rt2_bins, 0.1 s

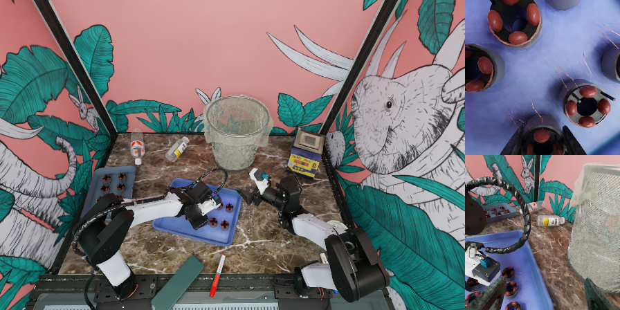R 324 -103 185, 60 79 -17, 80 -60 5, 80. L 240 67 22, 13 -20 -97, -83 -56 1, 35. Camera -125 -23 900, 63 -4 -77, -1 -100 4

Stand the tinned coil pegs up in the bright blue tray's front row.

0 128 128 128 128 128 128 29 128 129 128 128 128 128 194
